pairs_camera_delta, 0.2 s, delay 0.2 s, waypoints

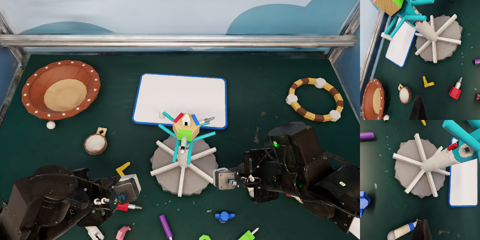R 129 117 603, -52 7 85, -4 -100 6, 0. L -140 121 542, 42 -23 88, 31 95 10, 0. Camera 703, 1 -54 -84

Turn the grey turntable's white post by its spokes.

R: position x=-10 y=-13 z=-39 rotation rx=-4.0 ry=-13.1 rz=+12.5 grip=+1 | L: position x=+30 y=+17 z=+25 rotation rx=+1.1 ry=-7.8 rz=+12.5
